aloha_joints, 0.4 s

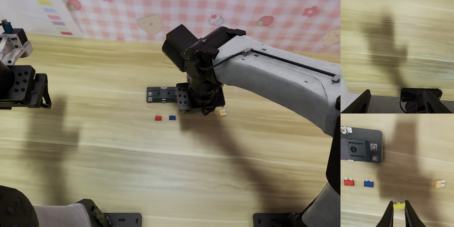R joints 39 110 81 -59 0 33, 282 -2 58, 2 2 -100, 10 -99 -1, 18. L joints 26 89 86 -87 0 26, 237 347 190, 0 1 -100, 0 -100 -1, 76. Camera 43 61 622, 37 0 -93, 0 -100 0
[0.454, 1.553, 1.495, -1.511, -0.004, 0.449, 0.80, 0.684, 1.926, 1.407, -1.022, 0.006, 0.572, 0.19]

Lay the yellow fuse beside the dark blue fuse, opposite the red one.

[0.454, 1.553, 1.495, -1.511, -0.004, 0.449, 0.80, 0.743, 2.057, 1.441, -0.968, 0.005, 0.874, 0.14]
